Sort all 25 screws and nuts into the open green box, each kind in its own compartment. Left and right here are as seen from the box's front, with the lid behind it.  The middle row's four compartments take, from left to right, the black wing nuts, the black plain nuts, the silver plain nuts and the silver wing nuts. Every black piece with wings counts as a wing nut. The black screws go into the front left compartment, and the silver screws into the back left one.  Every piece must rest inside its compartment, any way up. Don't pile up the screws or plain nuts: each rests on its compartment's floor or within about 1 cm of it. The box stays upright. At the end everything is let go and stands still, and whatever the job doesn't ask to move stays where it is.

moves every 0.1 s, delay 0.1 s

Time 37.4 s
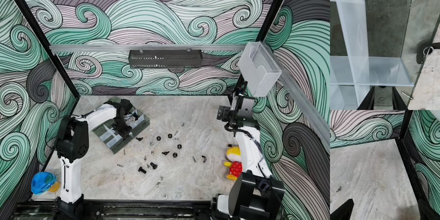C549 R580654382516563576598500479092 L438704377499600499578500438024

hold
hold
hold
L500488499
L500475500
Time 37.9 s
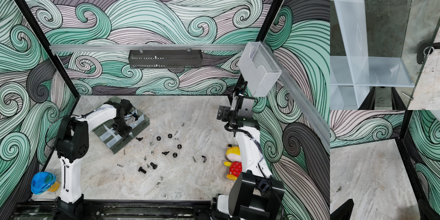C549 R580654382516563576598500479092 L438705377499600499578500438023

L501455500
L502436501502500499500
L515446492507501495500
L527461481512502491500
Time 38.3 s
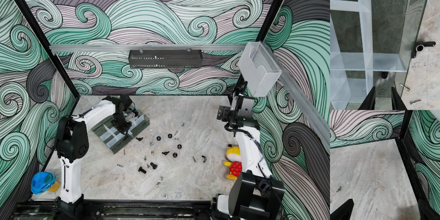C549 R580654382516563576598500479092 L439694380501600501578500438023

L524476478510501491500
L535487483513501489509
L540494493517500486509
L535497495516499487506
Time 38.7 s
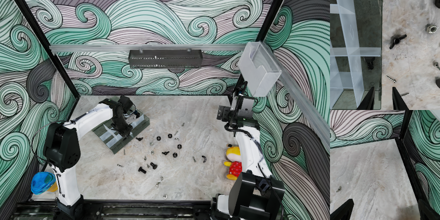C549 R580654382516563576598500479092 L444691370506600506576499435028

L540494496519500485500
L545490500522499483500
L539489501520499484500
L543489501520499483500
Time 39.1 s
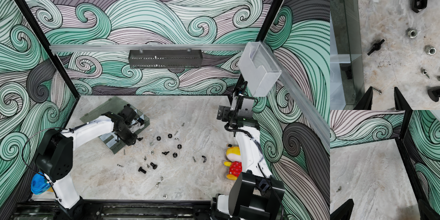C549 R580654382516563576598500479092 L455696362517597517574499433031

L544489504521499483500
L541490503519499484500
L536492510517498486500
L528492519514497488500
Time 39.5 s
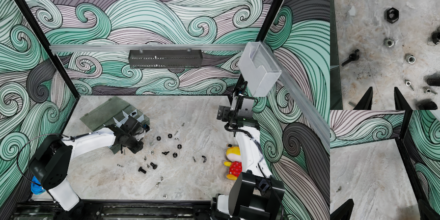C549 R580654382516563576598500479092 L465700358528592527572498431031

L522493522512496491500
L519497519509497493500
L516502514507498495500
L513503511506498497500
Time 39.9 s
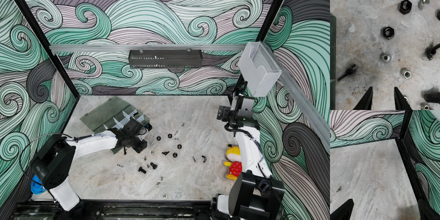C549 R580654382516563576598500479092 L468700362533588533573498432031

L512502509505498497500
L512501509505498497500
L511502509505498497500
L510501508505499497500
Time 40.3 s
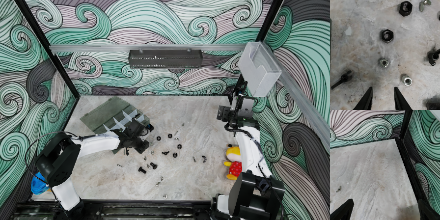C549 R580654382516563576598500479092 L470703363534588534573498432031

L508499507504499498500
L507497506504499498500
L507495506504499498500
L507495506504499498500
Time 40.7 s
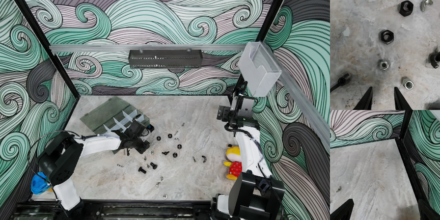C549 R580654382516563576598500479092 L471704363534587535573498432031

L506495505504499498500
L506495505504499498500
L506495505503499499500
L506495505503499499500
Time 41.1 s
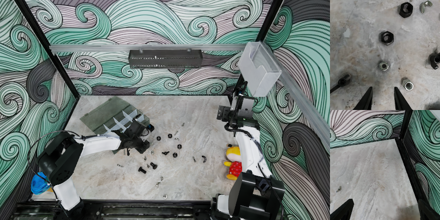C549 R580654382516563576598500479092 L471704364535587535573498432031

L506495505503499499500
L506495505503499499500
L506494505504499499500
L506494505504499499500
L506494505503499498500
L505494506503498498500
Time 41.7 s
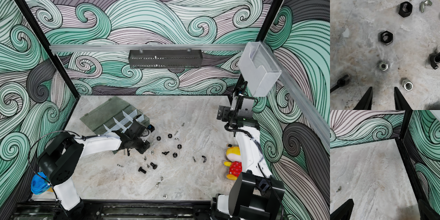C549 R580654382516563576598500479092 L472704363534587536573499432031

L505495506503498498500
L505495506503498498500
L505495506503499498500
L504495505503499498500
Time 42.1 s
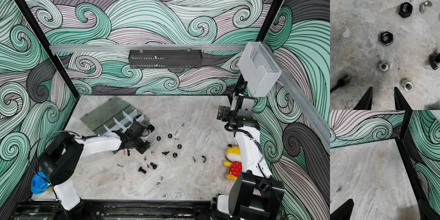C549 R580654382516563576598500479092 L472704364535587536573499432031

L504495505503499498500
L504495505503499499500
L504495505503499499500
L504495505503499499500
L504495504502499499500
L504495504502499499500
L504495504502499499500
L507502508502500499500
L510508511
L511511513503501498500
L512507514504501497500
L513501514505502497500
